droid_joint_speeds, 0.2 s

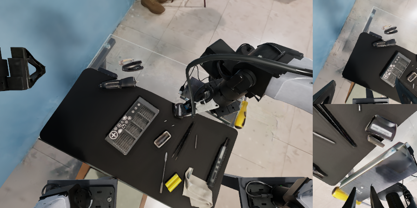R joints 38 106 83 -66 1 -71, 276 -98 97, 3 2 -100, 95 32 3, 20. L joints 12 78 100 -84 7 11, 279 348 317, 48 -2 -87, -2 -100 1, 92. Camera 118 85 587, 32 -2 -95, -1 -100 2

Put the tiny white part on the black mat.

[-0.44, -0.11, -0.32, 0.25, -0.02, -0.46, 0.78, 0.00, 0.00, 0.00, 0.00, 0.00, 0.00, 0.00]
